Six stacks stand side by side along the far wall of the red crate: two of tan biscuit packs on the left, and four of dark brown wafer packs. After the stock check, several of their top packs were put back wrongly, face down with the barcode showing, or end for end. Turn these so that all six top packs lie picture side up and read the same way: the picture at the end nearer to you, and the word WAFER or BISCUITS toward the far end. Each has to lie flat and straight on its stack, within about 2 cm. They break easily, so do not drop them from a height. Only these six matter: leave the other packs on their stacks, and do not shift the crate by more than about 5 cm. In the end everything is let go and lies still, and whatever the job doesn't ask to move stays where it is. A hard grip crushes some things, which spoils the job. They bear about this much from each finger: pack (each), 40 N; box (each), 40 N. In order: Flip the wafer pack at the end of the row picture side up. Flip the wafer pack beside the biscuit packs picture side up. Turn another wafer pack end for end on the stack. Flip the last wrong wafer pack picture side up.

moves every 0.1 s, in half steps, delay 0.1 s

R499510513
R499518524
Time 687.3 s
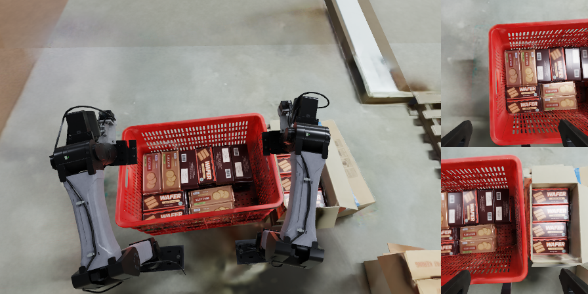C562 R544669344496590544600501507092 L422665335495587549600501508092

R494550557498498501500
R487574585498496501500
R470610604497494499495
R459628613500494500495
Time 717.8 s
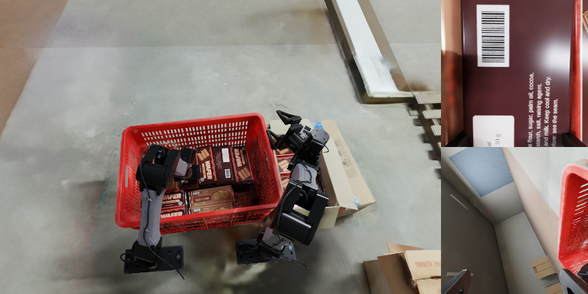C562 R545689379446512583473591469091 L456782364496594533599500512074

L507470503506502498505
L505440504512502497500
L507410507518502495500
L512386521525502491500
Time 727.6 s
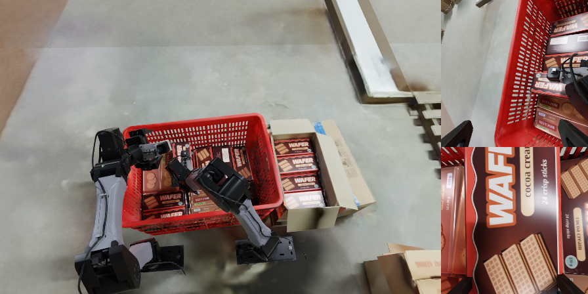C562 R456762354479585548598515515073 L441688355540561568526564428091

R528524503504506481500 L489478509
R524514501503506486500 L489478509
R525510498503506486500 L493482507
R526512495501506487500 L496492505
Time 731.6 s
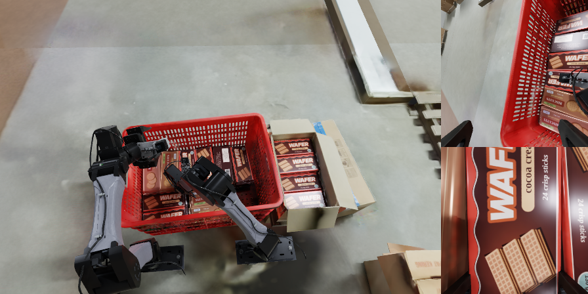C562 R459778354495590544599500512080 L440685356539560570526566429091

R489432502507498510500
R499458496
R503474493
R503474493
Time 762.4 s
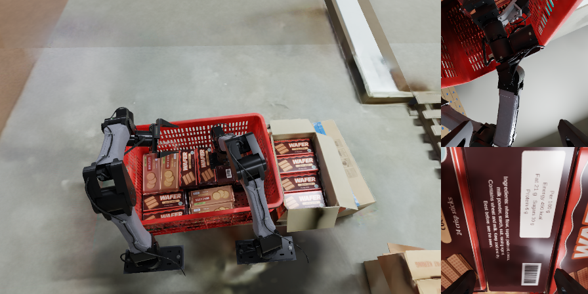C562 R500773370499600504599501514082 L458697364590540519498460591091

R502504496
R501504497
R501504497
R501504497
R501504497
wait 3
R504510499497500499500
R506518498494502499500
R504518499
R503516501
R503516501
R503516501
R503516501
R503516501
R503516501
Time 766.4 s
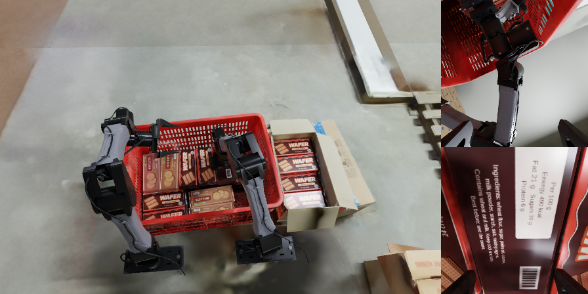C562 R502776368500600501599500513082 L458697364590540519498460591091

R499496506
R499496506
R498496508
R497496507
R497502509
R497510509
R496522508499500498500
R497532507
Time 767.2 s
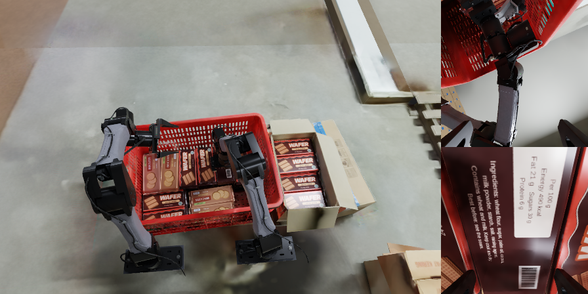C562 R502776368500600500599500512082 L458697364590540519498460591091

R497538507496500498500
R497538507
R495526511
R496516512
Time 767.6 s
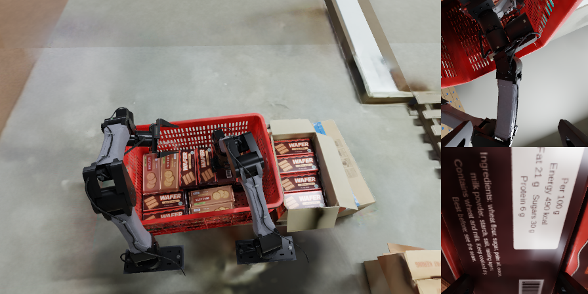C562 R502780368500600498599500512082 L458697364590540519498460591091

R494510513
R494508513
R494510513
R495510511
R496508508
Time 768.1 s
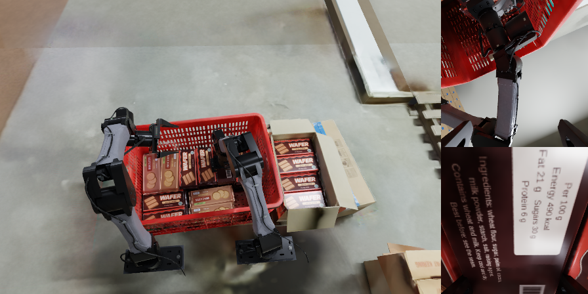C562 R502781369500600499599500512082 L458697364590540519498460591091

R498506501
hold
hold
hold
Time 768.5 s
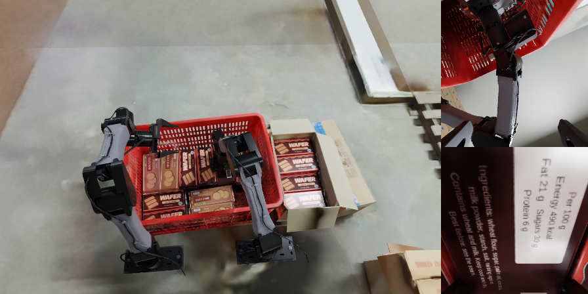C562 R502782369500600499599500512082 L458697364590540519498460591091

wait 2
R500500500499500498495
R500500500499500498495
R502500499499500498490
R504500495497500499490
R504500495497500499495
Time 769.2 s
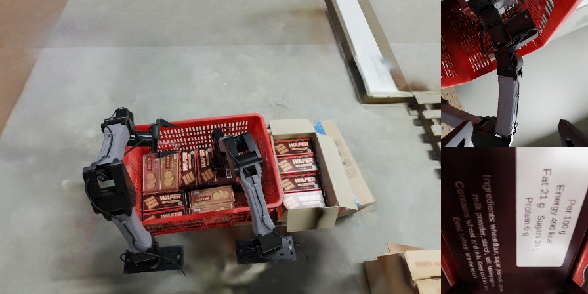C562 R501782370500600500599500512077 L458697364590540519498460591091

R501500494497500499495
R498484494500498500495
R498470494503498501505
R501436494507500503500
R501404494513500506500
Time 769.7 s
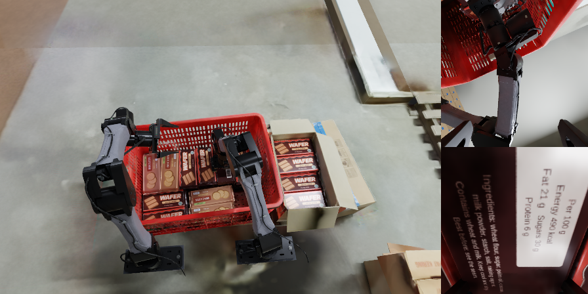C562 R501782370500600499599500512077 L458697364590540519498460591091

R496370493522492515500
R487344502533484524500
R468354506545462542500
R449374510554444560500
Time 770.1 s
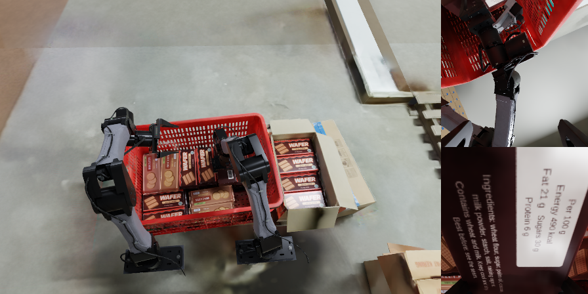C562 R502768364496600504599503517077 L458697364590540519498460591091

R435394526566430567500
R425396542576424572500
R416378562589422571500
R413356572601422570500
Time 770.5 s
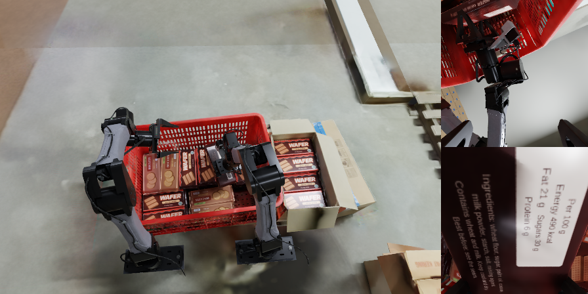C562 R498759360466593516586524544077 L458697364590540519498460591091

R419332573610424566500
R424318567615424563500
R434306553621426557500 L504498499
R443298537625428552500 L511498498500502500500
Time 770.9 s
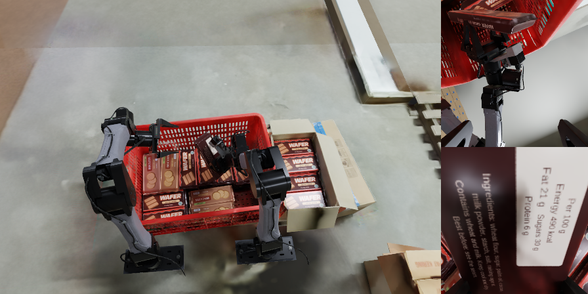C562 R489747367435570531561522576077 L458697364590540519498460591091

R456296512626430546500 L522492493503506501500
R466296496626432542500 L536488489506510501500
R477314479617440536500 L548482483507514500500
R484334468608446530500 L556480480508516502500
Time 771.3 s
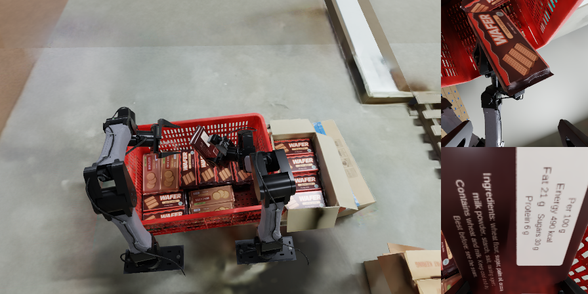C562 R484729370415540534535494593077 L460696363590540517500459591091

R489364464588458521500 L548482483507514500500
R491386465573468517500 L542486487506512501500
R495406474555476511500 L528490491504510499500
R498420479543484510500 L520494494503506501500
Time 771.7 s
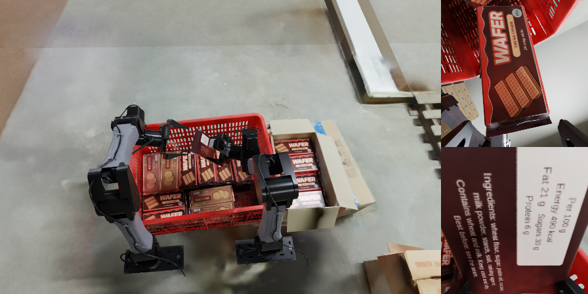C562 R483719367407523529521469592077 L468694360591540512507457590091

R500430486534488509500 L512494497
R500436488532490508500 L509494499
R500438488529490507500 L507496500
R502440489529492507500 L506496501
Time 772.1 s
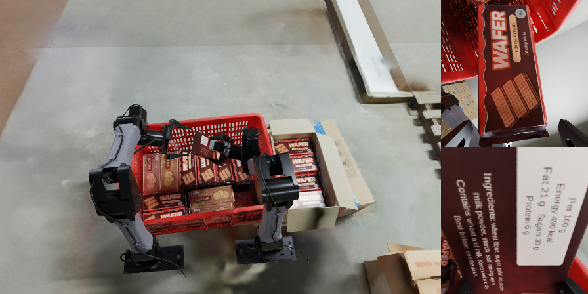C562 R482717366406521528519464591077 L469694360591540510509457590091

R502446492524494508500 L506496501
R501462494518496505500 L506496501
R499480498509498503500 L504496499
R500496500 L503496501
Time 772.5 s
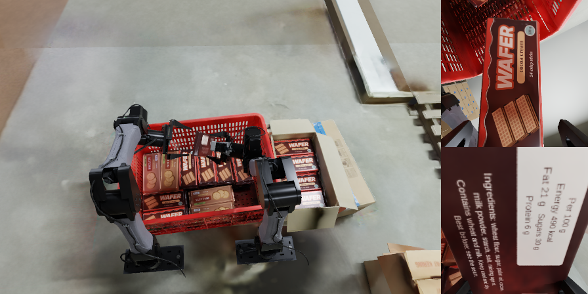C562 R482709365405514526517454587077 L470694359591540510509457590091

hold
R501504502
R501504502
R501504502
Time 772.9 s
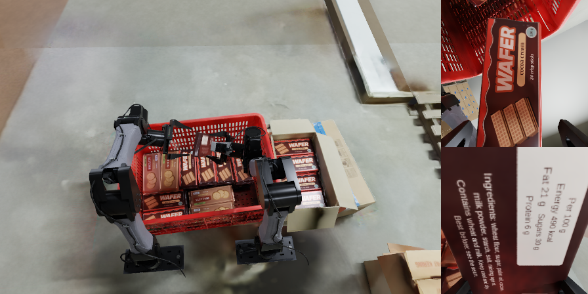C562 R482709365404513526517453586077 L470693359591540510509456589091

R501504502
R501504502
R501504502
R501504502
R499504503
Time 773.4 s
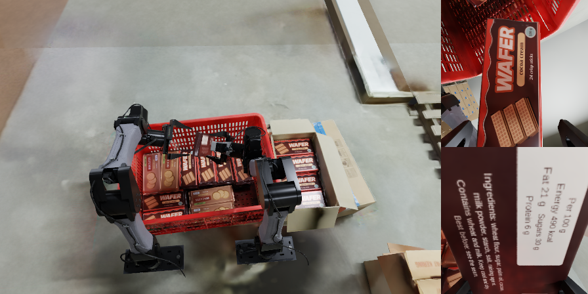C562 R482709364404513526517453587077 L470693359591540510509456589091

R499504503 L508500497500504500500
R501504502 L517500493500506500500
R501504502 L528500489500510500500
R501504502 L536500486500512500500
R501504502 L538496485502512499500
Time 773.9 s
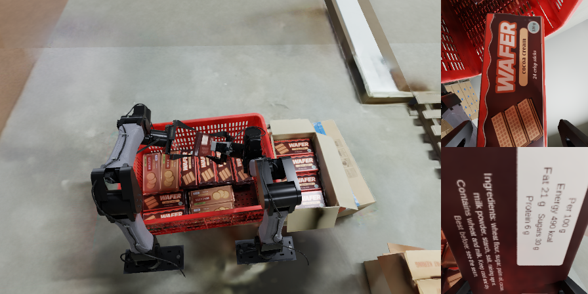C562 R482709364404513526517454587077 L473693358591540507512456589091

L536492486503512501500
L531490489504510499500
L523488492504508499500
L512490497504504499500
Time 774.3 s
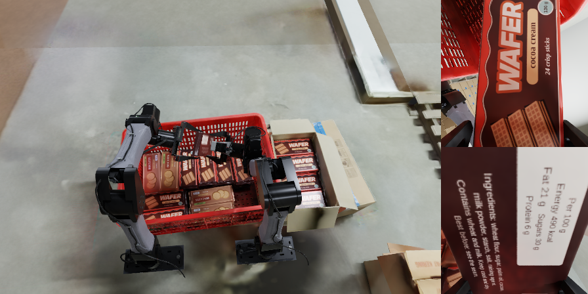C562 R482709365405514527518454587077 L479693356592540501518456588091

L504492502
L501494504503500501495
L501494504503500501495
L501494504503500501490
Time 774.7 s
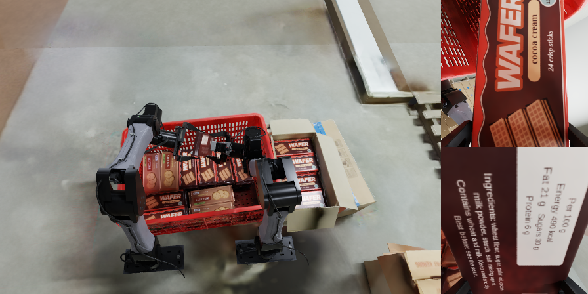C562 R483709365405514527518454587077 L480692355592540500519455587089

L501494504503500501490
L499496503503500501490
L499498503502500499490
L498498501500500500490
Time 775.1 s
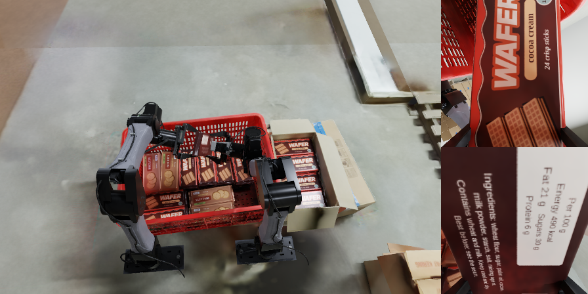C562 R483709365405514527518454587077 L480692355592540500520454587077

L498498501500500500495
L500498500500500500495
L498498501500500500495
L498498501500500500505
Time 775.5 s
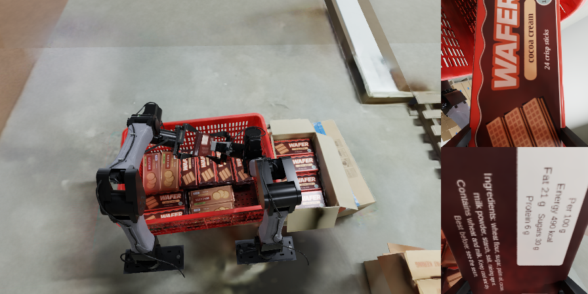C562 R483709365405514527518454587077 L480692356592540500520454587077

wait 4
R500502500502500499516
R500502500502500499516
R500502500499500498511
L501506494
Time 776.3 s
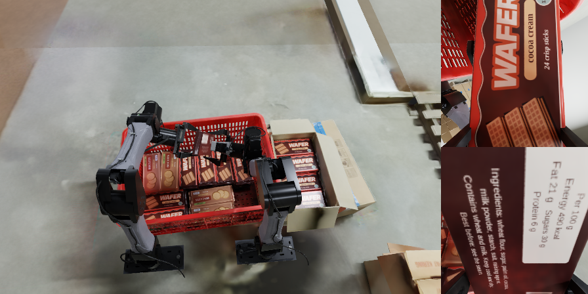C562 R483709365405514527518454587091 L480691356591541501520453586077

L501506494
L502506496
R512494500502502499500 L502506496
R524492496503506501500 L502506496
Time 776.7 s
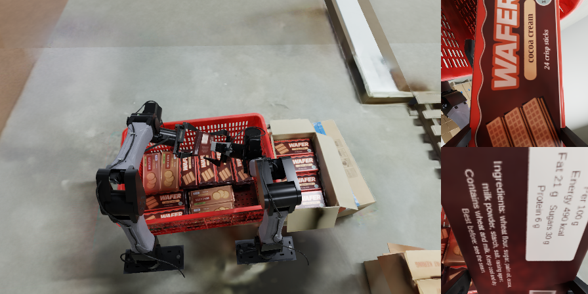C562 R483710364405515527517455588091 L480691356591541501520453586077

R555486485503516501500 L499506496
R580480472501524502500 L499506496
R593462482487538499500 L505518497499502503500
R594450498469548496500 L509528499503506508500
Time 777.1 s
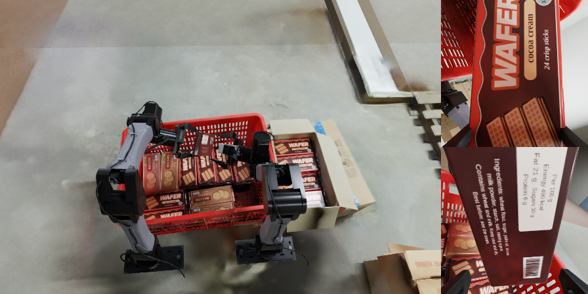C562 R493709362408516536526456586091 L480692356591541500520454586077

R580444519445556496500 L518560502512512521500
R570456530423560496500 L530594506520518535500
R567460537411564496500 L540634507531526551500
R575466530406570495500 L541658511541528562500
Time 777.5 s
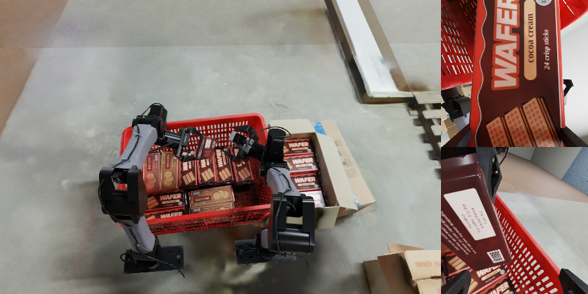C562 R505696366421526555547468582091 L484698353588548496529453583077

R584470504405574493500 L536666522552530569500
R591470486408576491500 L531664530561530570500
R596468463414576489500 L527656545572530573500
R600466449420576488500 L525650553577528574500
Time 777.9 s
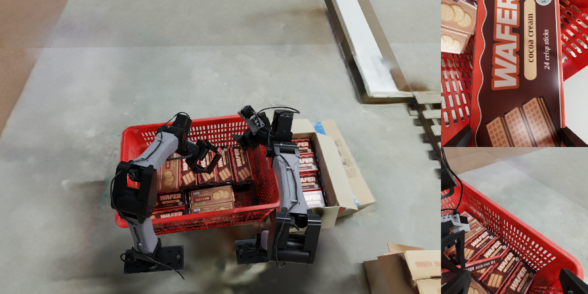C562 R517685371443551564572494569091 L492720349569572492558453567077

R602466426428576485500 L521638565585526575500
R602464411432576485500 L519624576595522576500
R593468398440570485500 L513606589603518576500
R585468389446564483500 L513590599609514575500
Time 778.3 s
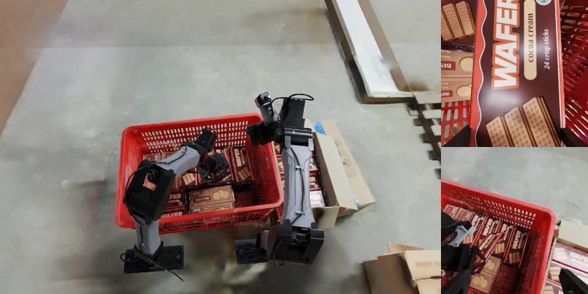C562 R531675364470574561592504540091 L498742348541591507583460538077

R567478394455552486500 L510576610610508573500
R552482401462544486500 L507568613608504570500
R537488421472532490500 L499562604589498559500
R525486440481524493500 L492558594571492547500
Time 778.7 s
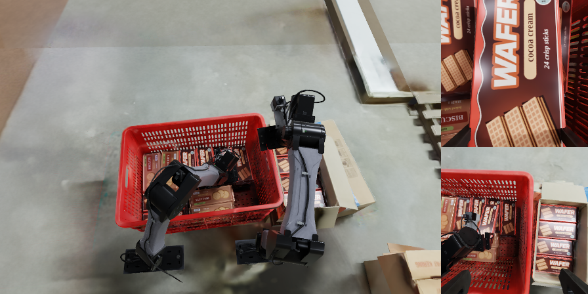C562 R541671350489587549599503516091 L502760352513592538597481512077

R516488463491516497500 L487534583553488530500
R512490478498512497500 L494514575543488517500
R508488490501508497500 L507482572538488506500
R507488496503508498500 L514468569534490501500
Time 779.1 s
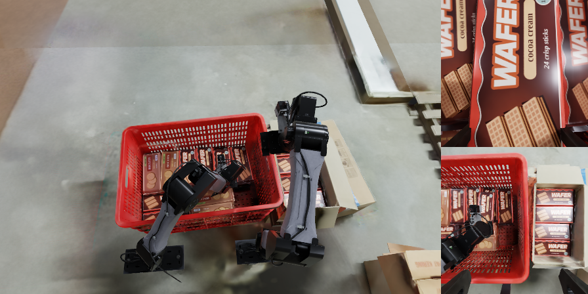C562 R543670345493590543599503511091 L499772355499588548600496509077

R506488498503506498500 L512468559532490501500
R504488499503506498500 L508474552530490502500
R504488499503504498500 L504476550528490503500
R503488501 L506476549528490503500
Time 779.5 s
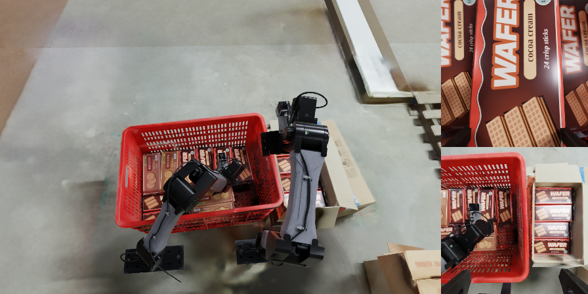C562 R543670344494590543600502509091 L500771357500586551600495509077

R500494500 L504478543526490502500
L500480533521492503500
L497486521514494503500
L494492513509494503500
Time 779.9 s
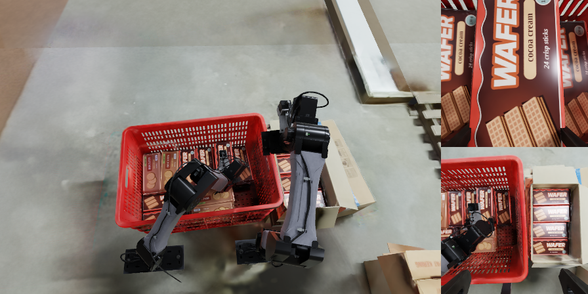C562 R544669344496589544600501507091 L501769362499582558599494510077

L496496508504496502500
L497500502
hold
hold
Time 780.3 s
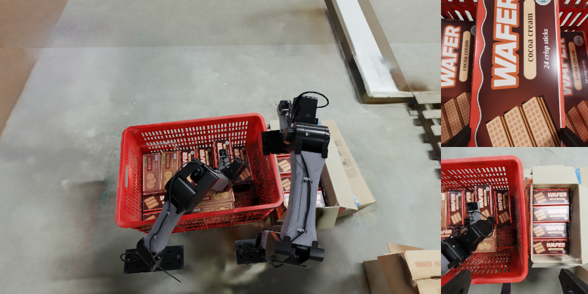C562 R544669344496589544600501507091 L501768364496579561599495512077

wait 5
L498502497
hold
L499508498496498501500
L498516501493496500500
L498530504491496501500
L496540501488496503500
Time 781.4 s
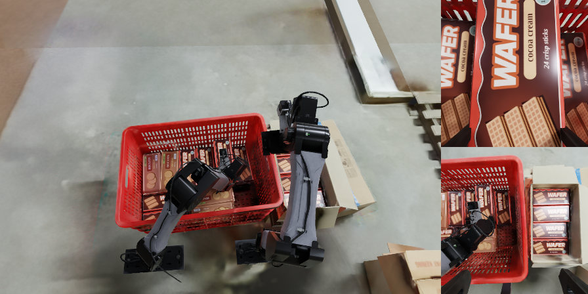C562 R544669344496589544600501507091 L502768364496579561599495513077

L492548496487498506500
L492552491487500506500
L492548491489500505500
L492546491489500505500
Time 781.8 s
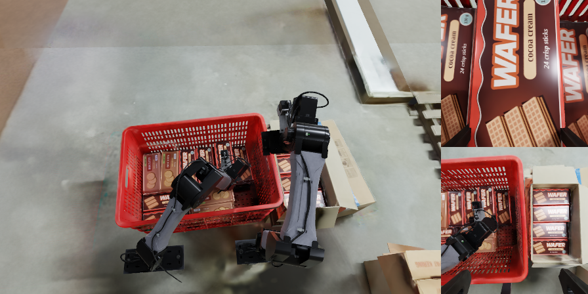C562 R544669344496589544600501507091 L502775365494581558599498514077

L494538494491500504500
L495534496492500503500
L494522494491500501500
L493516493493500500500
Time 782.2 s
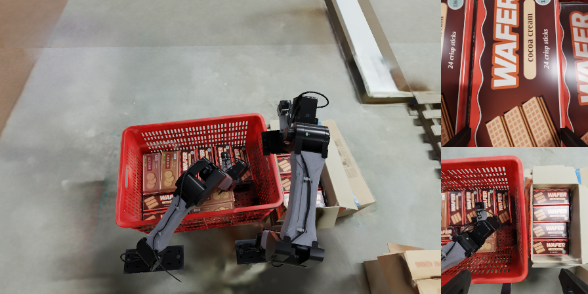C562 R544669344496589544600501507091 L502780365492582556599500514077

L493514493493500500514
L493514493493500500500
L493514493493500500500
L493516490493500500490
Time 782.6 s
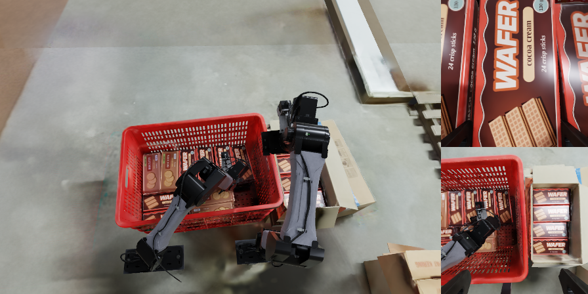C562 R544669344496590544600501507091 L502780365492582556599500514089

L493516490493500500495
L493514490493500500494
L493508493
L495504496
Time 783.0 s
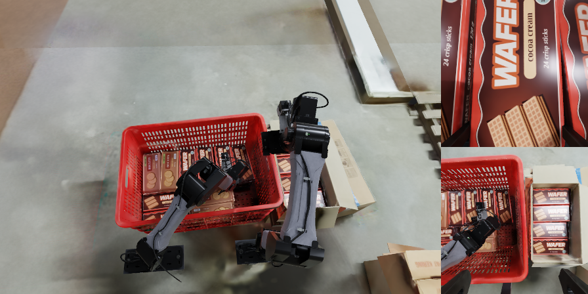C562 R544669344496590544600501507091 L502782364492583555599500514081

L495502496
L495502496
L496500498
L501490497501502502500
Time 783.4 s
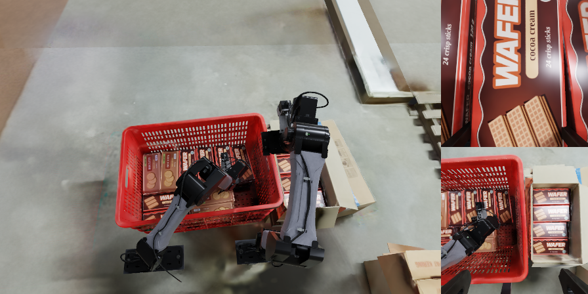C562 R544669344496590544600501507091 L502782364493584554599500514080

L506478498503502501500
L506454498505502497500
L506432498508502495500
L507424500510502493500
L511422505512502492500
L512442507510502493500
L507460503507502496500
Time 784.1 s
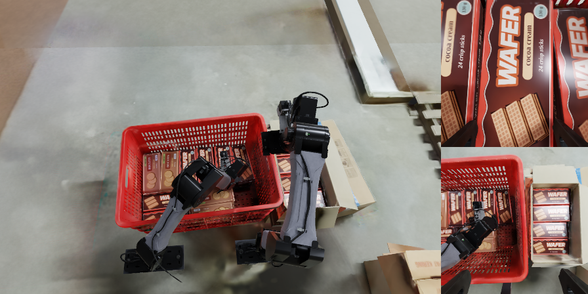C562 R544669344496590544600501507091 L502776364494583555599498514080

L506468501
L506470501
L507470500506502498500
L506468501505502497500
L508470504505502497500
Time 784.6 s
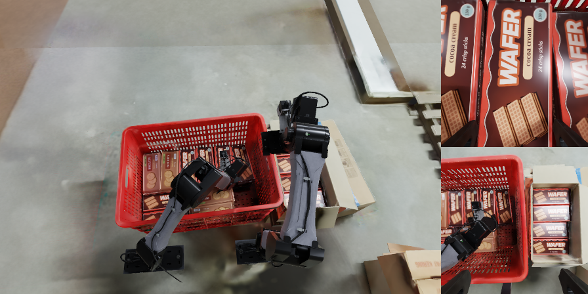C562 R544669344496590544600501507091 L501775364494583555599497514080

L507476507
L507490503
hold
hold
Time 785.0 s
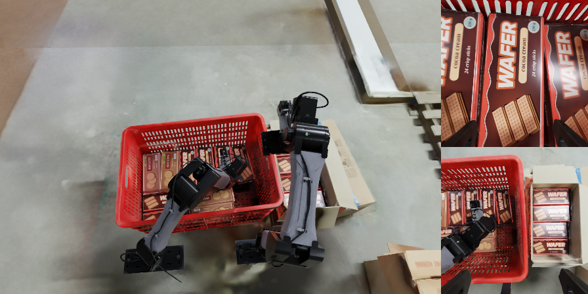C562 R544669344496590544600501507091 L502771365496582557599495514080

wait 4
L493492507
L487480516499500503500
L465446530493502504500
L445412543490502507500
L418372547483504507500
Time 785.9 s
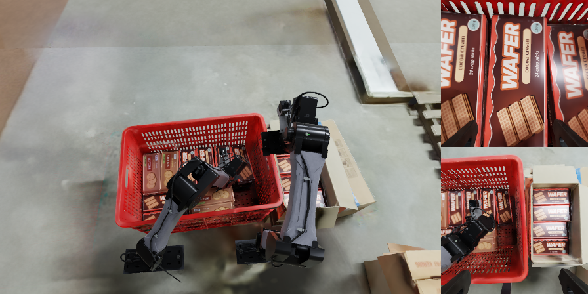C562 R544669344496590544600501507091 L499769366494583556599497514080

L408350539478508507500
L402346514474514508512
L396352492471518507512
L391362469468518506507
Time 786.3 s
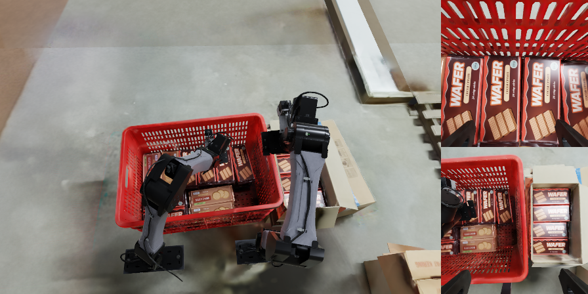C562 R544669344496590544600501507091 L483745373492586551599500515088

L387366459469518504500
L389364455474516500500
L390360453479516497500
L392358449483514497500
